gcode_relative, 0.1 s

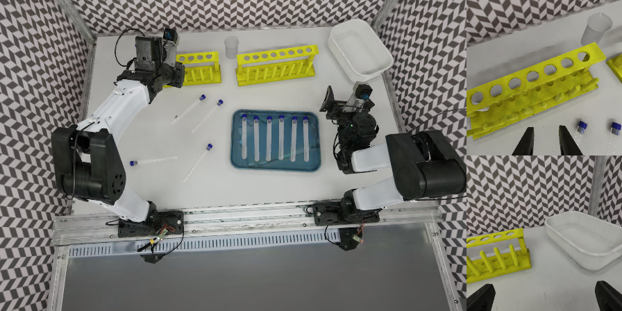R 361 -319 139, 99 -13 -10, -14 -99 -7, 92. L 464 203 152, 68 -21 -70, -32 -95 -3, 25. Camera -46 52 836, 30 -2 -95, -6 -100 0

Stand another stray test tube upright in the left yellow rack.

T2 G91 G1 X-7.9 Y-19.0 Z-6.9 A3.0 B6.5 C-3.2 S25.0
